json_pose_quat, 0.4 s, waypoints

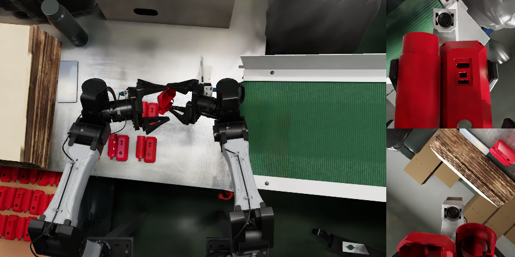R 483 -16 228, 29 93 -23, -75 7 -66, 71. L 454 -2 268, 20 -95 -23, 77 0 64, 94. Camera 286 -92 1083, 12 1 -99, 0 -100 -1
{"right": {"position": [0.483, -0.016, 0.228], "rotation": [0.599, -0.663, 0.419, 0.160], "gripper": 0.071}, "left": {"position": [0.454, -0.002, 0.268], "rotation": [0.589, 0.678, 0.394, -0.197], "gripper": 0.094}}

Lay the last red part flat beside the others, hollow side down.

{"right": {"rotation": [0.599, -0.663, 0.419, 0.161], "gripper": 0.060}, "left": {"position": [0.461, -0.001, 0.257], "rotation": [0.583, 0.677, 0.410, -0.186]}}
